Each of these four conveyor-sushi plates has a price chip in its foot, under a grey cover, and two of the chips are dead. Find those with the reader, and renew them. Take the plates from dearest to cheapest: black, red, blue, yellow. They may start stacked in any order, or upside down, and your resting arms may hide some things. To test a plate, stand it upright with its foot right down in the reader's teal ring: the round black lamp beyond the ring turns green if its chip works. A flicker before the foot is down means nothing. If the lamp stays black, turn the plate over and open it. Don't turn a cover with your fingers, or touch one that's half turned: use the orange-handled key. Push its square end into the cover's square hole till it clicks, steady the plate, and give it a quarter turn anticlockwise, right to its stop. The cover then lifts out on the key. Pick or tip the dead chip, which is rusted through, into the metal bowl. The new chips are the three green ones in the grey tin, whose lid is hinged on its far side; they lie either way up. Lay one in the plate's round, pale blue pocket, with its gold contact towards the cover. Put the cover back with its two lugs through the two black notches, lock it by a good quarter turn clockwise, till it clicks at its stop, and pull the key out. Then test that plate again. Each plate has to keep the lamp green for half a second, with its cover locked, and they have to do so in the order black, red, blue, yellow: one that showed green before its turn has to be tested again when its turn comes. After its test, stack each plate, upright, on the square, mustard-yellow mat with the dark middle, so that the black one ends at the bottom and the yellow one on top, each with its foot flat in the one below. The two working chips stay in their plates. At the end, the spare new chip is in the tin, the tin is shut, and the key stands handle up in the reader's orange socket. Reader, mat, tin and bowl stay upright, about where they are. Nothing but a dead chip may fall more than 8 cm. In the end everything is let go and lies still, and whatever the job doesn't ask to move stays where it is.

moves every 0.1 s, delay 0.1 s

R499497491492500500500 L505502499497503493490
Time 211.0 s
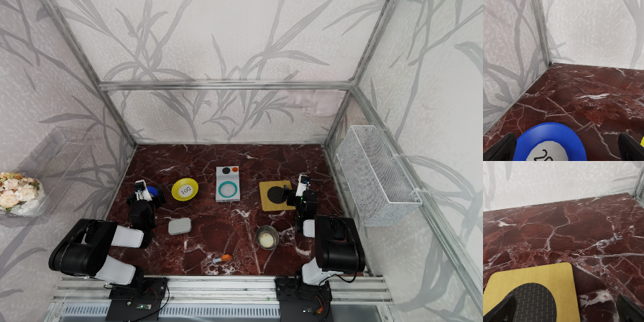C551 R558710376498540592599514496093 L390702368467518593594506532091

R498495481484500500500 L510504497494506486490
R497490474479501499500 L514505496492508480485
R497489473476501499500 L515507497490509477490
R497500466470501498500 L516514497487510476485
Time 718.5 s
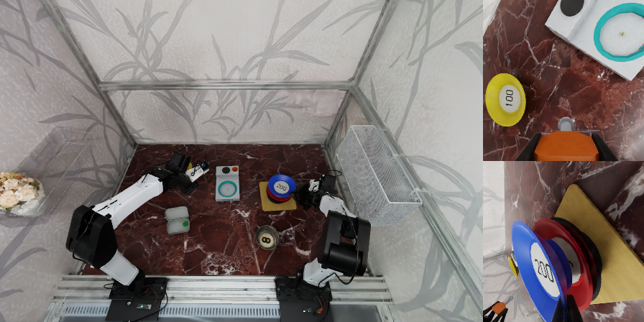C551 R552712368449566555542575449003 L444699377516587547563528428044

R498512500 L536501532501489489490
R498512500 L528503524500491491490
R498512499 L527504523499491490490
R498512499 L529503525499490490490
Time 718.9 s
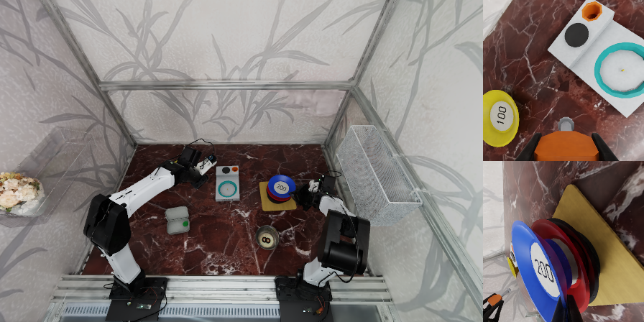C551 R552713368449566555542575449003 L453700383519586548570522432044

R498512500 L535502530498490489490
R498511500 L529504521498492491490
R498510500 L527507519496492491490
R498509499 L527508519495491491490
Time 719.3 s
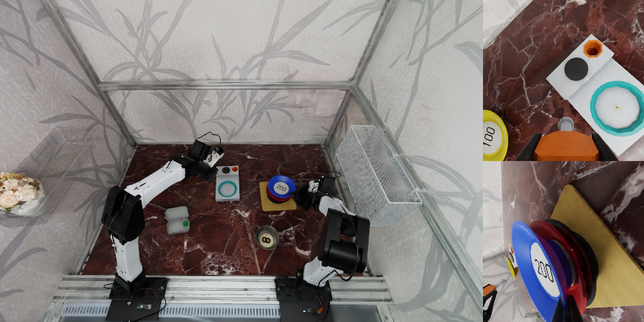C551 R552714368449566555542575449003 L462700391524584549577514438044

R497509499 L534508526496490490490
R497509499 L526509518496492492490
R498509499 L526511515495492492490
R497507499 L527510516494491491490
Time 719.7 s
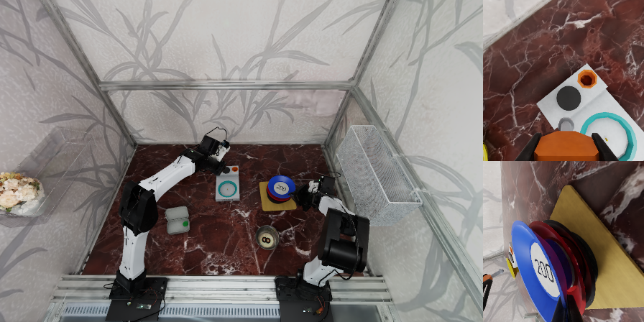C551 R552715368449566555542575449003 L472701399528583548582506443044

R497502499499499500514 L528509513496493493490
R497498499499499500509 L525511503496495496490
R498499499498500500506 L514512495496497499490
R499499499 L507509496497498500490
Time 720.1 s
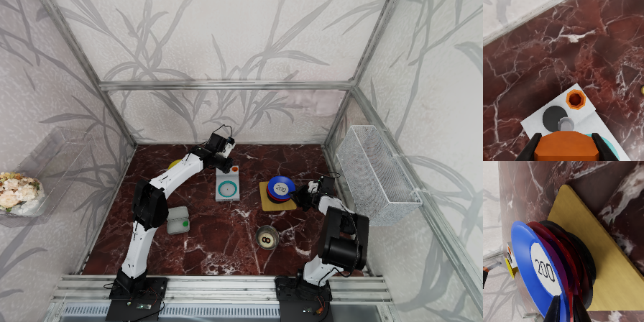C551 R552715369449566555542575449012 L480702402531582548585499447044

R501495496 L501507500
R504492494 L499507502
R506489491 L499507502
R508484490 L499508502
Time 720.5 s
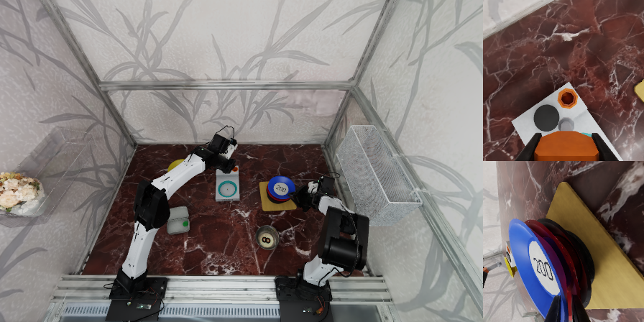C551 R552715367448567554542574448012 L481702401531583547585498447044

R510480489 L499507502
R509477490 L499504502
R509473489 L499501502
R509469487 L499498502
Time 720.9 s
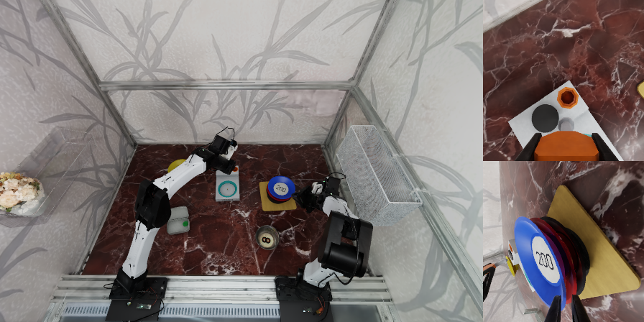C551 R556711365449567554542574448012 L481704401530583546585498448044

R505475485498498493500 L500497502
R500483483496497486500 L500498501
R497491481494497479500 L499499501
R497496481492498475500
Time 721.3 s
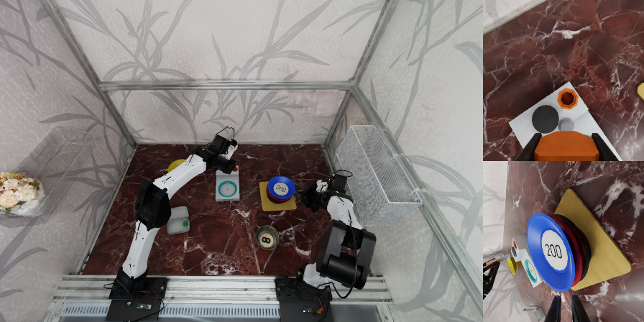C551 R557705362454571553550570449012 L482704401531583546585498448044

R500497481493499472500
R504497482494500471500
R507497486496502478500
R509498487496503479500
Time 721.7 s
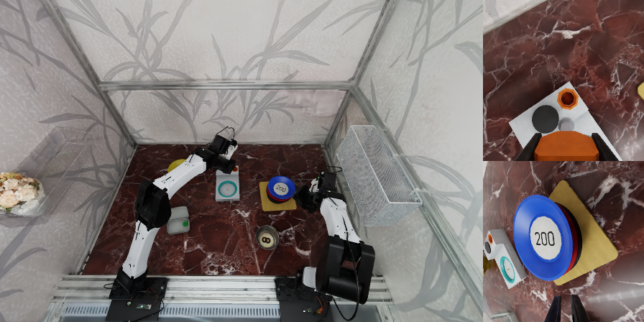C551 R554703357471582549568554450012 L482704401530583547585498448044

R509500487497503479500
R506500486497502480500
R506499485498503479500
R508501483497503479500
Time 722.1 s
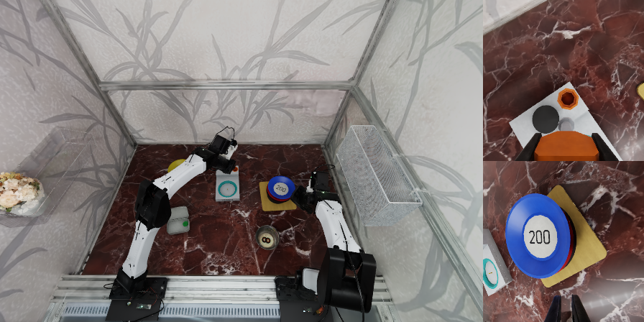C551 R554702356483585549576543451012 L482704401530583547585498448044

R508502483497504479500
R510502486497505484500
R511502488497505489500
R511502490497505493500
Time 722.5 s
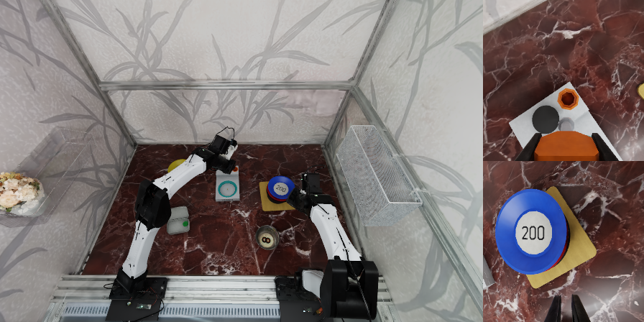C551 R554702354496587549582531452012 L481704401530583547585498448044

R508501491498505495500
R506501492498504496500
R505501492498504497500
R504500494498503498500
